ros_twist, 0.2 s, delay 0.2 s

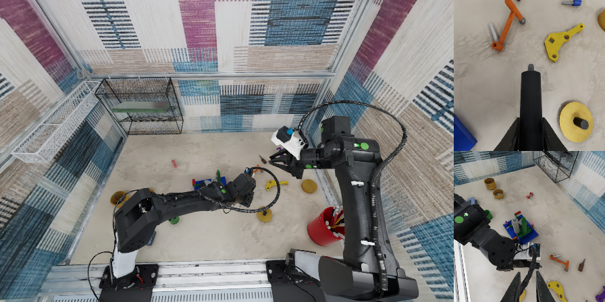R 269 -211 349, 38 74 -56, 89 -45 1, 15. L 280 -154 78, 41 -46 -79, -54 -82 20, 23. Camera -45 -60 794, 62 -1 -78, -3 -100 -1

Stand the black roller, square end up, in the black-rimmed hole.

right_twist: {linear: {x: 0.000, y: -0.002, z: 0.000}, angular: {x: 0.00, y: 0.00, z: 0.00}}
right_gripper: {position: 0.016}
left_twist: {linear: {x: -0.039, y: 0.057, z: 0.104}, angular: {x: -0.07, y: 0.31, z: 0.27}}
left_gripper: {position: 0.000}
